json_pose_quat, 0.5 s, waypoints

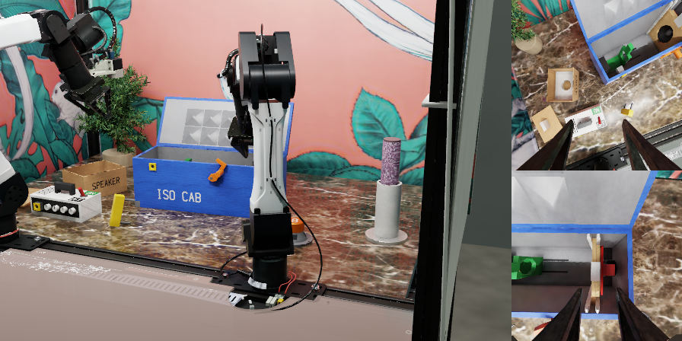R 372 -140 151, 52 4 -85, 10 -100 1, 43. L 250 213 248, 47 -15 -87, -38 -92 -5, 67. Camera -973 -642 518, 90 34 -27, 35 -94 0
{"right": {"position": [0.372, -0.140, 0.151], "rotation": [0.009, -0.961, -0.047, -0.273], "gripper": 0.043}, "left": {"position": [0.250, 0.213, 0.248], "rotation": [0.026, 0.947, -0.196, 0.255], "gripper": 0.067}}

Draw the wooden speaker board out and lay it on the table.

{"right": {"position": [0.378, -0.137, 0.161], "rotation": [0.007, -0.955, -0.039, -0.295], "gripper": 0.042}, "left": {"position": [0.254, 0.193, 0.243], "rotation": [0.060, 0.943, -0.217, 0.246], "gripper": 0.068}}
